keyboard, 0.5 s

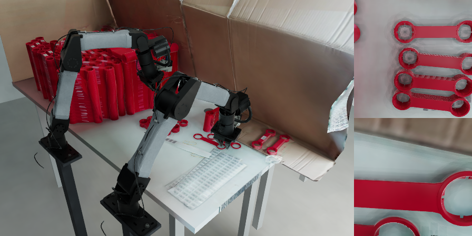R 190 766 1016, 6 97 22, 84 7 -54, 25. L -92 612 1199, 20 96 20, 70 0 -72, 21. Camera 783, 0 53 85, 100 0 0

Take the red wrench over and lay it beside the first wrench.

R> a2 r65 s3 i4 l2
